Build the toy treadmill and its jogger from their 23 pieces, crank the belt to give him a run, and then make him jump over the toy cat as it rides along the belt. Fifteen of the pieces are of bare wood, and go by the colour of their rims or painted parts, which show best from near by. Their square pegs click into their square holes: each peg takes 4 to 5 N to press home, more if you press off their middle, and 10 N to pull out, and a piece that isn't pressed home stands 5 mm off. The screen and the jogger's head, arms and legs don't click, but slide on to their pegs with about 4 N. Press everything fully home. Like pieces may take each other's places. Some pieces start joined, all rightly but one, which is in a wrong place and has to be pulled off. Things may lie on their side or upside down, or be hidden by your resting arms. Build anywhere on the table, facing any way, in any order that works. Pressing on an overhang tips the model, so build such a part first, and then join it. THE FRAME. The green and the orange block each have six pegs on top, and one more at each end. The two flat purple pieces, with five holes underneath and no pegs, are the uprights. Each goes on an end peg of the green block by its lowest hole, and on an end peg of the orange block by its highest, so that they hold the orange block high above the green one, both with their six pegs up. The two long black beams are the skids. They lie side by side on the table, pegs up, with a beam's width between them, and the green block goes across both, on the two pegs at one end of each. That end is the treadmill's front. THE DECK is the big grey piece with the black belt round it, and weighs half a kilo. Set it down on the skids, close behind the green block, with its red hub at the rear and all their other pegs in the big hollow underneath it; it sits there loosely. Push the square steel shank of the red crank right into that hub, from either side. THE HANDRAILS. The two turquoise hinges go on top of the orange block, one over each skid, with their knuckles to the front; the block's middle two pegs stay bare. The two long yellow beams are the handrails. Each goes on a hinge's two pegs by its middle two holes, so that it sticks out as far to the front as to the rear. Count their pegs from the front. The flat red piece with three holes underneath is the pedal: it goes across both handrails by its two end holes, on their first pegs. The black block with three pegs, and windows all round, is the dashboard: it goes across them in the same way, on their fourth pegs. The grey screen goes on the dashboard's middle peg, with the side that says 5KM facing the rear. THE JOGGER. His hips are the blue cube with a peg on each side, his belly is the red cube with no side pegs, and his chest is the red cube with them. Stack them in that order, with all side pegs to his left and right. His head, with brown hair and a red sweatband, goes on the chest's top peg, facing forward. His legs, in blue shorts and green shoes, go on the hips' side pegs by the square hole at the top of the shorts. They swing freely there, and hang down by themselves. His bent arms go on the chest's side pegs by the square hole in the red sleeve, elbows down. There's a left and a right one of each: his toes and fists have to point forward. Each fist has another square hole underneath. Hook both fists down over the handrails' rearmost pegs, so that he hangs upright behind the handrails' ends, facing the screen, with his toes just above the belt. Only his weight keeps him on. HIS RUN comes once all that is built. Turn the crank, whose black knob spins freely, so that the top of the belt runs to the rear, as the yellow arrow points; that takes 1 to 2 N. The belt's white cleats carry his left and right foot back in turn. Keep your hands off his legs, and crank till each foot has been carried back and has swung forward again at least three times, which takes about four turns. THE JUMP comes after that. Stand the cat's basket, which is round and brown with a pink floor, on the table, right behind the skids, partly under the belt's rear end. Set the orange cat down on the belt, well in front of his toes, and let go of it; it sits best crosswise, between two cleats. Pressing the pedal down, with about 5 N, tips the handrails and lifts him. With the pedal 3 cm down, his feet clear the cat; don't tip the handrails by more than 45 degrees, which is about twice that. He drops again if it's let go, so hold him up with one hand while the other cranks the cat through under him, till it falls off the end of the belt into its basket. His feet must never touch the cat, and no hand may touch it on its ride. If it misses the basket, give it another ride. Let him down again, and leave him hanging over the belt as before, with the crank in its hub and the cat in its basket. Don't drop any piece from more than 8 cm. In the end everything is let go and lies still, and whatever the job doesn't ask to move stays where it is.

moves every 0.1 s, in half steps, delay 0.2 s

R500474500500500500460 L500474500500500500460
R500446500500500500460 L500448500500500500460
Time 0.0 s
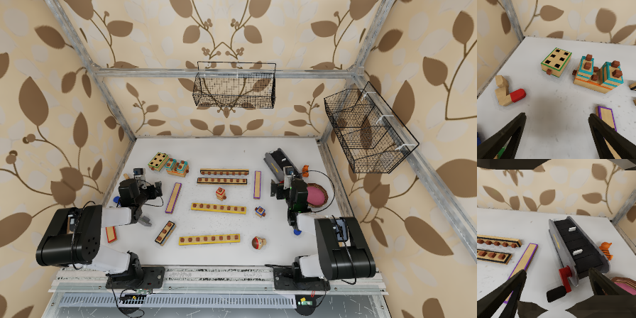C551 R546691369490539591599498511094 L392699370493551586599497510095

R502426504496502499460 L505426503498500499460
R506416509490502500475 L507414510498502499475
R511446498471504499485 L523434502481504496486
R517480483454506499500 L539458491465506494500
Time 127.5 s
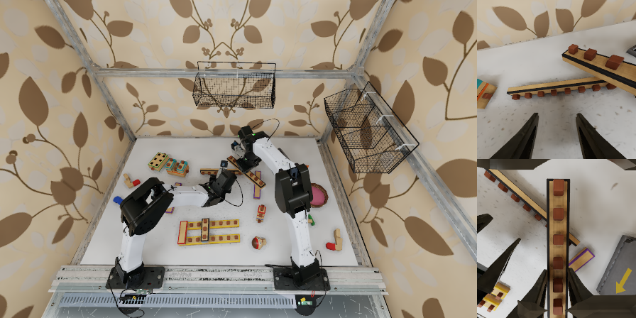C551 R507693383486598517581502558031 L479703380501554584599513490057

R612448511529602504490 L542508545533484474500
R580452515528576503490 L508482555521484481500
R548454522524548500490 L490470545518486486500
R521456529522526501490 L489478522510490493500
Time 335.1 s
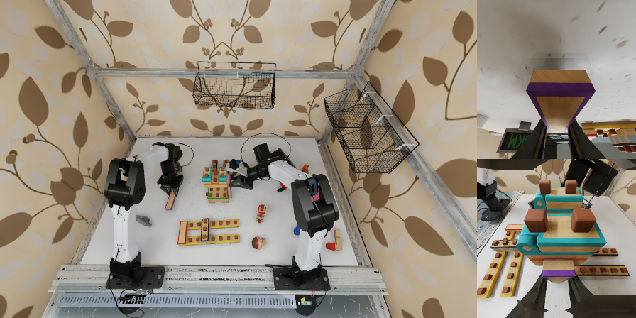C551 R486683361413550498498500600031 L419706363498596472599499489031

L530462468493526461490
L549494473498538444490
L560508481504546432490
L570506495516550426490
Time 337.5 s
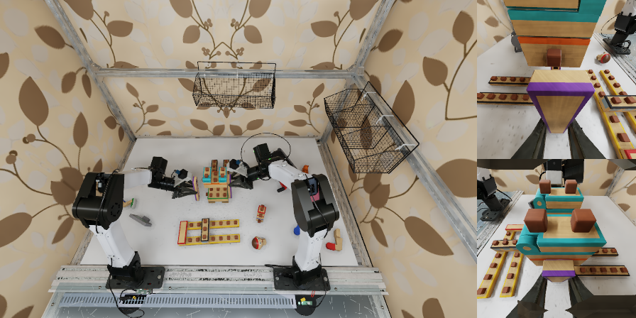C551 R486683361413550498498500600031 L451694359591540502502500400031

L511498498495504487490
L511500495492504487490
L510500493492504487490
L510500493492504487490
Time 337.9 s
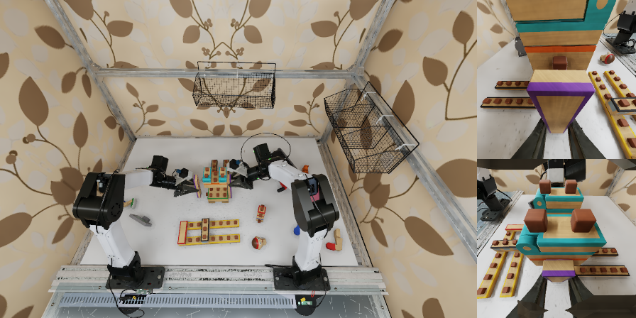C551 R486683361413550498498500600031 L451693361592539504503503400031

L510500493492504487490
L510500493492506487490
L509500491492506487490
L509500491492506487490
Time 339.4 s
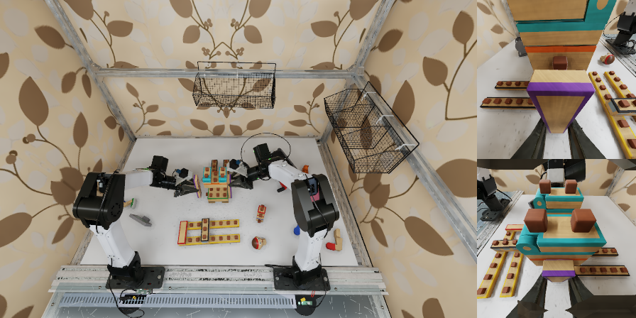C551 R486683361413550498498500600031 L451693361592539504503503400031

L509500494494504488490
L509500494494506488490
L509500494493506490490
L510500493493506490490
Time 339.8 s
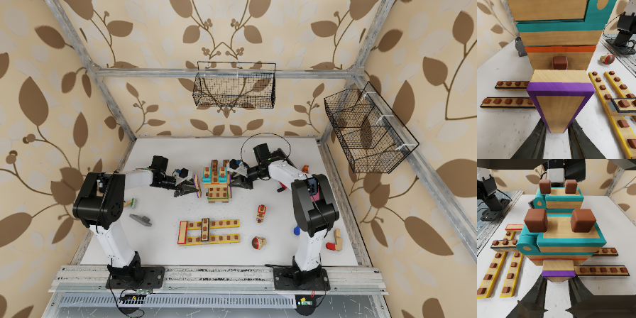C551 R486683361413550498498500600031 L451693361592539504503503400031

L509500494494504488490
L509500494494504488490
L509500494494506488490
L509500494494506488490
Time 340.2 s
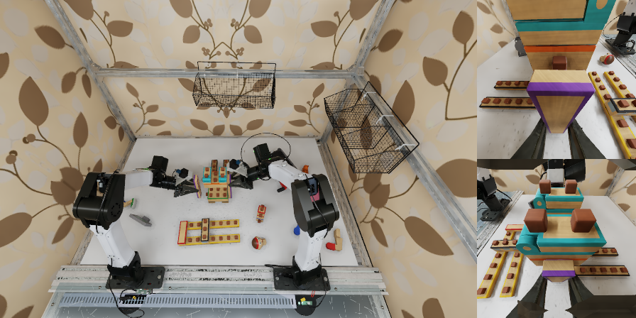C551 R486683361413550498498500600031 L451693361592539504503503400031

L509500494493506490490
L515500493493504490490
L522498493493504490490
L526498494494504488490
L529498494494506488490
L529498494494506491490
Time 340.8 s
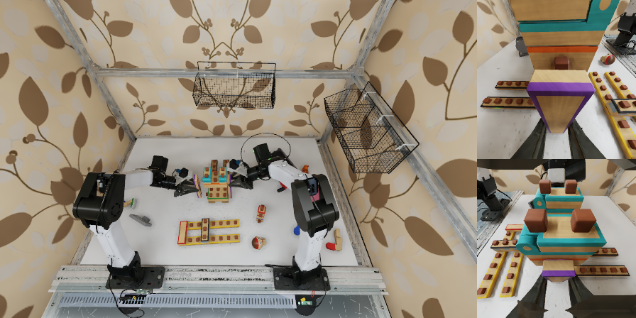C551 R486683361413550498498500600031 L452693361592538504504502400031

L523496495494506491490
L518498496494504491490
L513498495496504492490
L513500495496504492490
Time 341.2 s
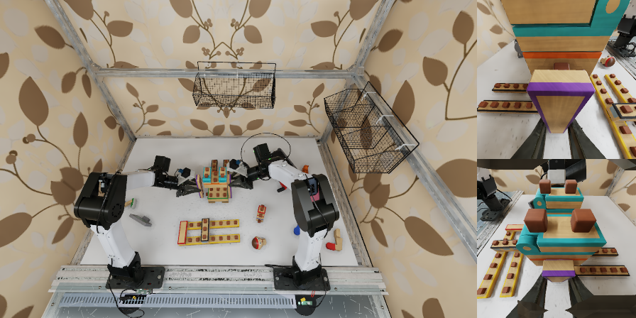C551 R486683361413550498498500600031 L454693361592538504504501400031

L513500492496506492490
L513500492496506492490
L513500492496506492490
L513500492496506492490
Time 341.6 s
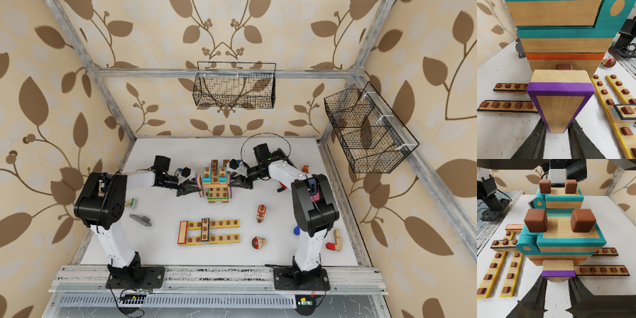C551 R486683361413550498498500600031 L454693361593538504504501400031

L513500492496506492490
L513500492496506492490
L513500492496506492490
L510500493496506492490
L506502495496504492490
L504502498496502495490
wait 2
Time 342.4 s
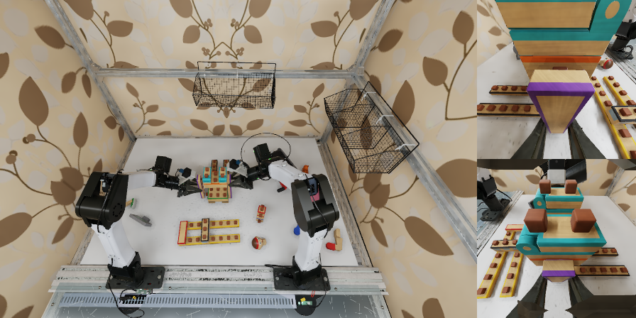C551 R486683361413550498498500600031 L455693360593536502502500400031

hold
L507502497
L510502497
L508502496
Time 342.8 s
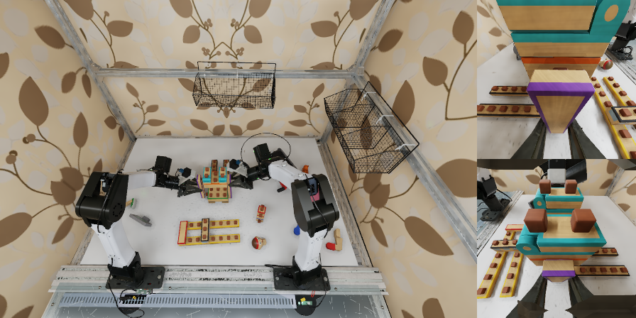C551 R486683361413550498498500600031 L456692361594535502502500400031

L503504495
L501504496
L500504497
L500504497
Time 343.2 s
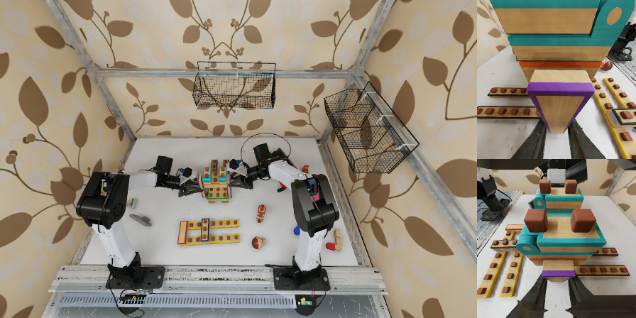C551 R486683361413550498498500600031 L457692360594535502502500400031

L500504497
L501504496
L501504496
L500504497
L501504496
L501504496
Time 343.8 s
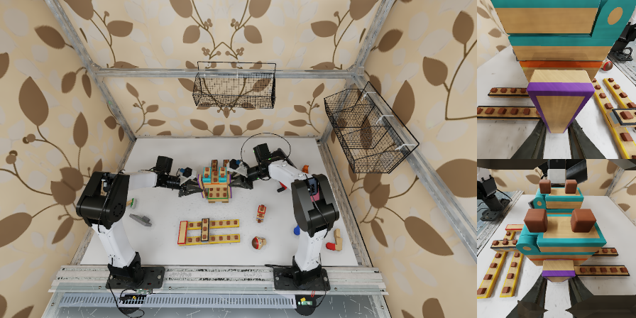C551 R486683361413550498498500600031 L457692360594534502502500400031

L501504496
L501504496
L501504496
L500504497
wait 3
L501502498
L504502498
L503500500
hold
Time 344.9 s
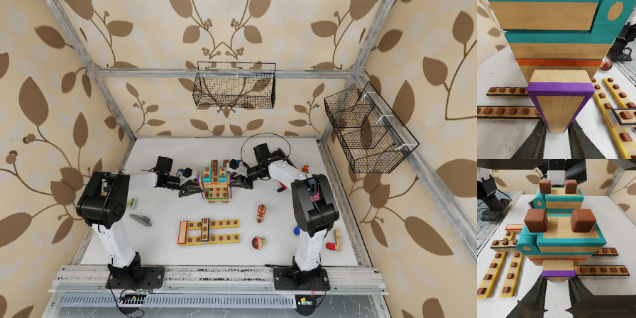C551 R486683361413550498498500600031 L457693360594534501502499400031

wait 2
L504500501
L507500500
L506500499
hold
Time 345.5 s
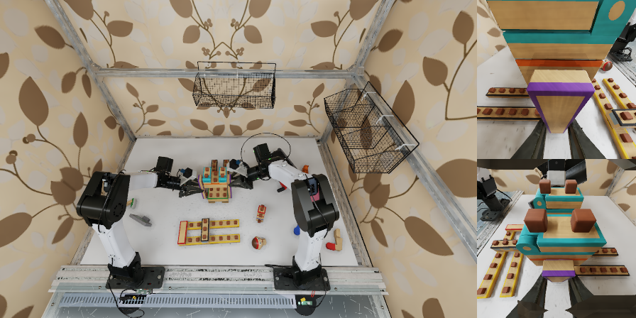C551 R486683361413550498498500600031 L457693360594534501502499400031

hold
hold
R491500491499496502490 L512492494501506496490
R482500484498492506490 L524484487503510492490
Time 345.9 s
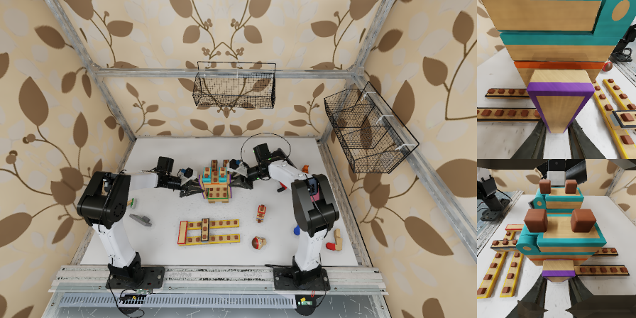C551 R486683361413550498498500600031 L458693360594534501502499400031

R472502477497488508490 L533476482504514488490
R464502472496486509490 L541468477504518483490
R455502463495482511490 L551460470505522479490
R445502456495478514490 L562452465507526476490
R447502457495478514490 L557452465506526477490
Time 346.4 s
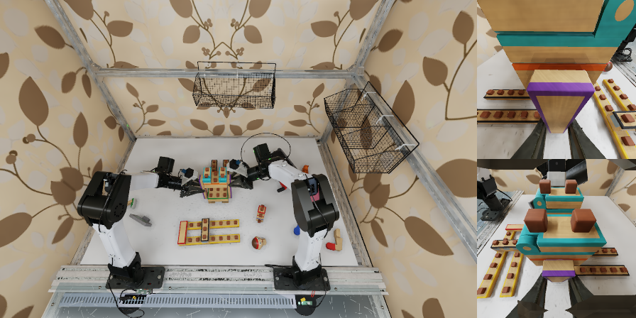C551 R486683360413550498498500600031 L459693360594534501501500400031

R449502458495480514490 L550452467506526477490
R450502457494480513490 L552452466507526476490
R450502457494480513490 L550452467507526476490
R457518460492484504490 L547468472508520486490
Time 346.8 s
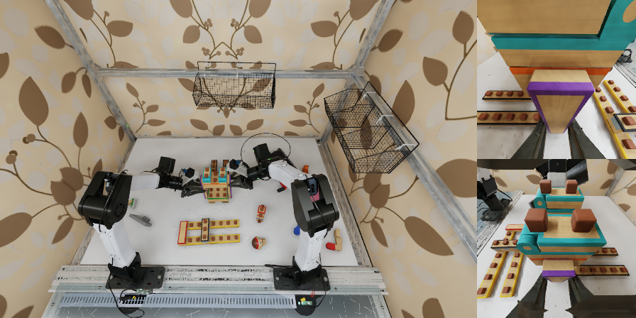C551 R486683360413550498498500600031 L459693360594534501501499400031

R462534463491488496490 L543482477506516495490
R464536464492488494490 L543482477506516495490
R464534464493488495490 L543482477506516495490
R462532463492488497490 L543482477506516495490
R462532463492486497490 L543482477506516495490
R462532463492486497490 L543482477506516495490
R472538467490490493490 L538484481506514495490
R479542471490494490490 L532486483503512495490
R484546474489496487490 L529486486503512495490
R490550476489496487490 L526486487503510495490
R495552477489498485490 L523488489503508495490
R498556479487500484490 L520488490502508497490
R504558481487502481490 L519490491502506497490
R507560483485504480490 L515490493502506497490
R507562483487504481490 L515490493502506497490
R507560483487504481490 L515490493502506497490
R507562483487504481490 L515490493502506497490
R507560483487502481490 L515490493502506497490
R507562483487502481490 L515490493502506497490
R507560483487502481490 L515490493502506497490
R507560483485504480490 L515490493502506497490
R507562483485504480490 L515490493502506497490
R507562483485502480490 L515490493502506497490
R505548486489502485490 L511492495
R505538489492502487490 L508494496501504498490
R504532491493502490490 L508494496
R503526492494502491490 L507496497
R502520494495502494490 L504496498501502498490
R503514495496500495490 L504498498
R502510497498500496490 L503498500500500500490
R501504498498500499490 L501500498
R501502498
L501500498500500500518
L501500498500500500518
L500500500500500500514
L490502507
L486502510
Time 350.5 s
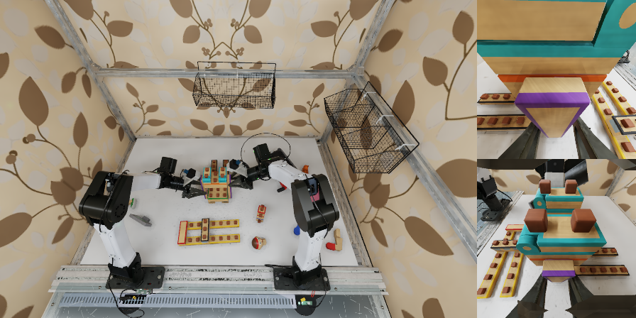C551 R486683360413550498498500600031 L462692358594533498498499400047

L485504511500494503500
L485504511500494503500
L485504511500494503500
L485504511500494503500
L485504511500494503500
L487504511
L489504509
L490504507
L494504505
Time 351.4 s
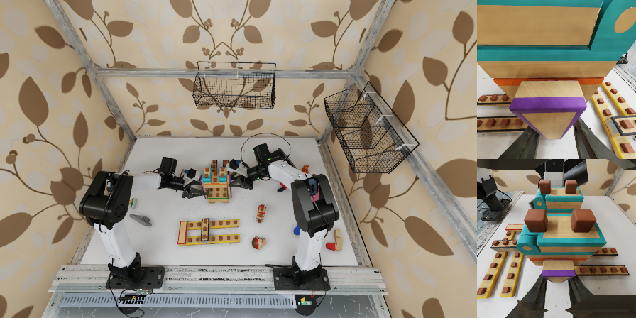C551 R486683360413550498498500600031 L461692359595532498499499400047

L494504505
L494504505
L494504505
L494504505
L494504505
L494504505
L495504504
L496504502
L498504503
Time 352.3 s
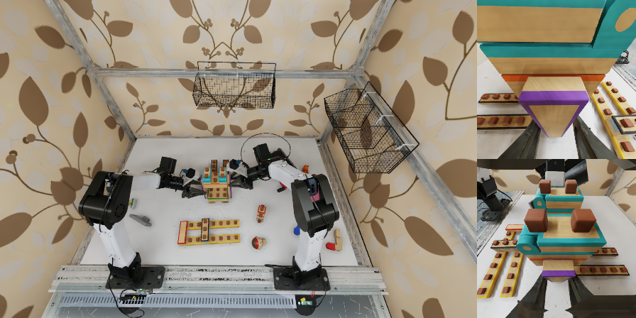C551 R486683360413550498498500600031 L461692359595532499499499400047

L498504503
L498504503
L498504503
L498504503
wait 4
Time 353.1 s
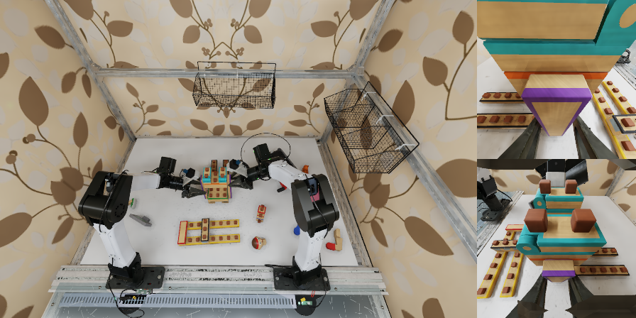C551 R486683360413550498498500600031 L460693359594533500500499400047

hold
L476492500
L453482501
L433474501497496505500
L426468494493494507500
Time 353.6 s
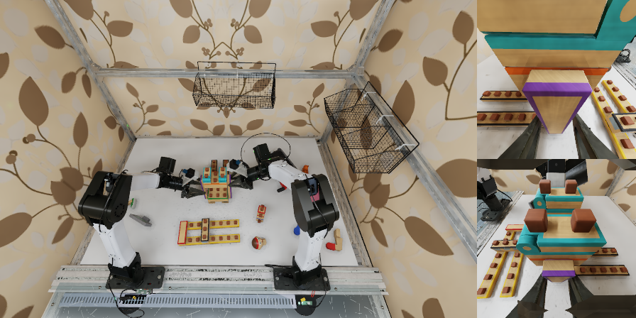C551 R486683360413550498498500600031 L457693360594535501502498400047

L423468484480480520500
L420466482471468534500
L416462480467456540500
L413466477461448544500
